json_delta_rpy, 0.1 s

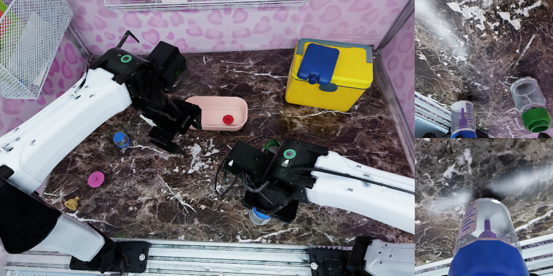R 116 -91 118, -3 4 -100, -34 -94 -2, 52. L 256 86 188, -8 -35 -93, 87 -49 11, 70. Camera -4 -8 699, 46 9 -88, 4 -100 -8

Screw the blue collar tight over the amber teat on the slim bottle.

{"right": {"position": {"x": 0.2, "y": 0.3, "z": -1.9}, "grip": 0.12}, "left": {"position": {"x": -1.2, "y": 8.7, "z": -1.8}, "rotation": {"roll": 2.2, "pitch": -1.7, "yaw": 0.1}, "grip": 0.77}}
